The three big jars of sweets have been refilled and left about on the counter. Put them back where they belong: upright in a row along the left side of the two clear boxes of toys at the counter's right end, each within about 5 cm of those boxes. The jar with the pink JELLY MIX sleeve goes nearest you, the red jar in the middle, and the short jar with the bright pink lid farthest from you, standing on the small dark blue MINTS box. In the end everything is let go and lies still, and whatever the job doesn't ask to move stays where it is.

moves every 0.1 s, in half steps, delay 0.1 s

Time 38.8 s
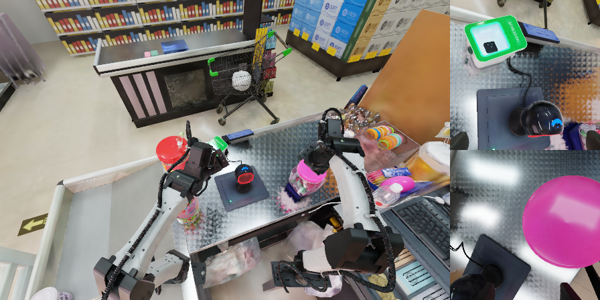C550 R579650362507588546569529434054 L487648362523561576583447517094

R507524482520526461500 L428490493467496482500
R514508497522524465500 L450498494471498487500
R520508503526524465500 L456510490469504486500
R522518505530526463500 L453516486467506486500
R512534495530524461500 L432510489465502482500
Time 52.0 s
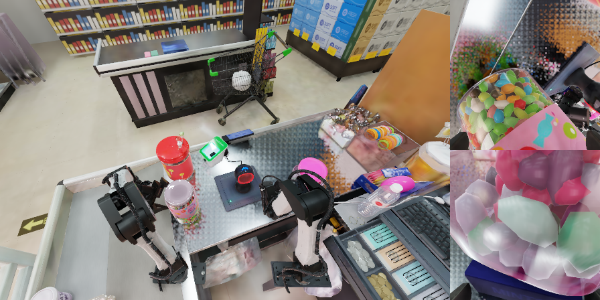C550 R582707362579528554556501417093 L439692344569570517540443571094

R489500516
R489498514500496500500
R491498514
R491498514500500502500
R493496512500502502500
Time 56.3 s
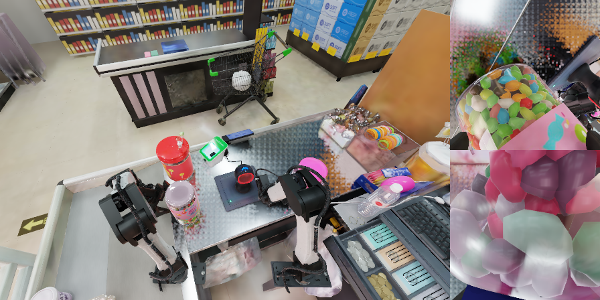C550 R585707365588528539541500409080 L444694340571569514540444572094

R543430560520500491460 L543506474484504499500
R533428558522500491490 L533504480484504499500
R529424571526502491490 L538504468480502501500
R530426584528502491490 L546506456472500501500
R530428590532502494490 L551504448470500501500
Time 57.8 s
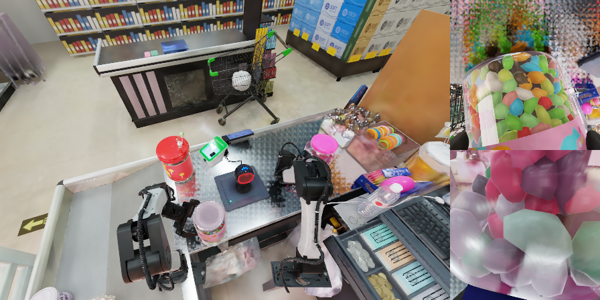C550 R609703400588526541542500409080 L476694317572569492532477592094

R529454603516484499490 L577504526476472499500
R527456599516482499490 L575504532480474497500
R529454601516478499490 L576502540480476497500
R531448606516476499490 L580500550482476497500
R527452603514472499490 L578500554486480497500
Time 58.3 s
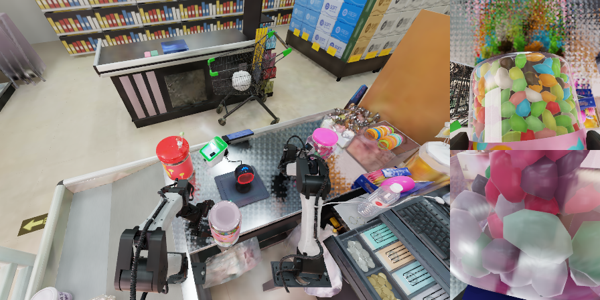C550 R616706413585529545547499412080 L490694316571569487526492596094

R527452605514468497490 L579500560486482497500
R527452607512462497490 L583498568486484497500
R523452607512460495490 L581494572490486496500
R525452609512454495490 L581492574494488496500
R525452611512450495490 L579492572496488494500
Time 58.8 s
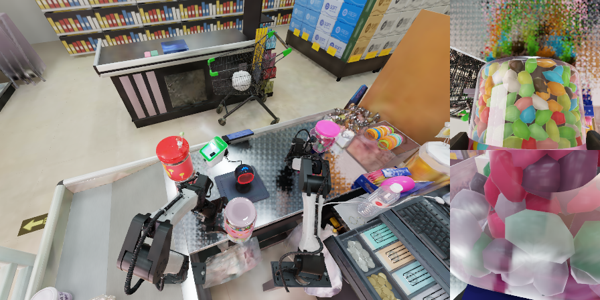C550 R625706428579530554557500418080 L504695319570569480523505597094

R519452605512450495490 L573492568498490494500
R515462601510446494490 L569492563498492494500
R510468593508444494490 L565490561500494494500
R502472584506446494490 L559492557502494494500
R496478576506448494490 L546492550504494492500
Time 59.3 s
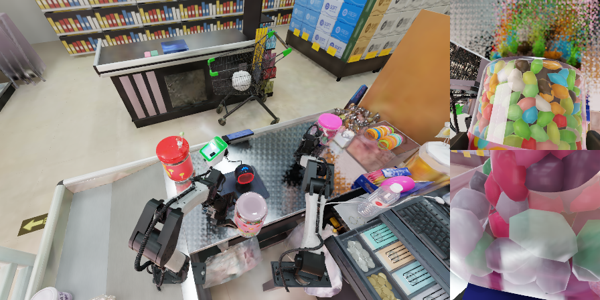C550 R635707442565531569573501431080 L514695325569568476521512597094

R491480566506450496490 L532494542506494492500
R485484559506452496490 L524494539506494492500
R484486551504454496490 L524494537508496492500
R482486543506460496490 L524494537508496492500
R482492537506464496490 L524494537508496492500
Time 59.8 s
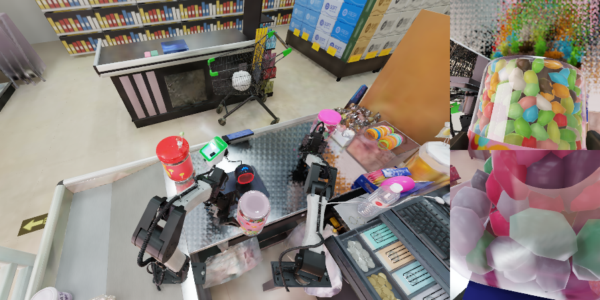C550 R638707448554532578582501443080 L515695325569568476520513597094

R484496533506468496490 L524494537508496492500
R489500529506470496490 L524494537508498492500
R491506526506470496490 L524494537508498492500
R493506520504474496490 L524494537508498492500
R493506516504478496490 L522494535508498492500
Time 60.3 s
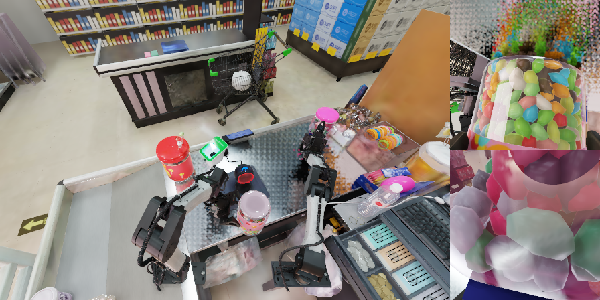C550 R637707452546531583587501451080 L516695325569568476520514597094

R493506512504484496490 L522494535508498492500
R494506508502486498490 L521494531508498492500
R494506508502486498490 L519496529508498494500
R494508508502486498490 L517496527508498494500
R494506508502488498490 L517496527508498494500
R494506508502488498490 L517496527508498494500
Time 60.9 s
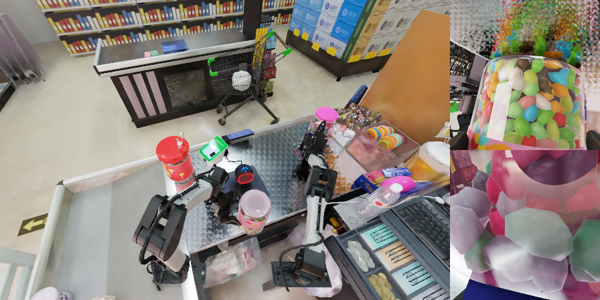C550 R637707453544531585589501454080 L516695326570568476520513597094

R494506508504488498490 L517496527508498494500
R496506508504488498490 L517496527508498494500
R494506508504488498490 L515496525508498494500
R496506506502488498490 L511496519506498496500
R496506506502488498490 L505498512
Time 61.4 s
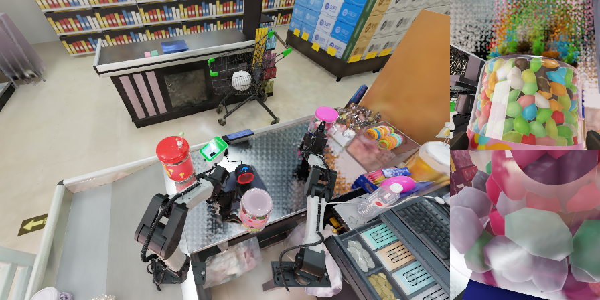C550 R637707453544531585589501454080 L518695329571567478520511597094

R494506506502488498490 L504498506
R494506506502488498490 L502500504
R494506506504488498490 L502500504
R496506506502488498490 L502500504
R494506506502488498490 L502500504
R494506506502488498490 L502500504
R494506506504488498490 L502500504
R494506506504488498490
R494506506504488498490
R494506506502488498490
R494506506502488498490
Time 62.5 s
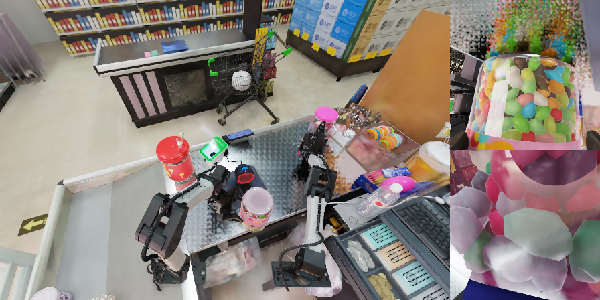C550 R637707453544531585589501454080 L518694330572567479519510598094

R494506506502488498490
R494506506502488498490
R494506506502488498490
R494506506502490498515
R494506506502490498515
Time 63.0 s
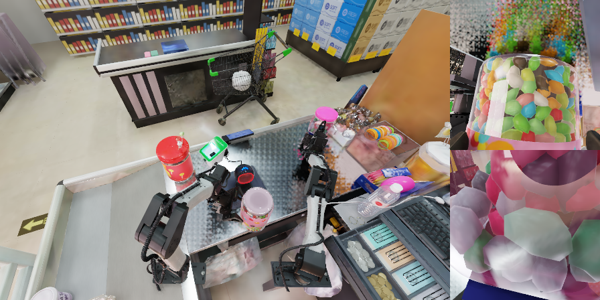C550 R637707453543531585589501455080 L518694330572567479519510598094

R494506506502490498513
R494506506504490498500
R494506506504490498500
R494506506504490498500
R490502490504490498500 L490494502
R487500471504490498500 L482488505
R478484453502492498500 L470478507
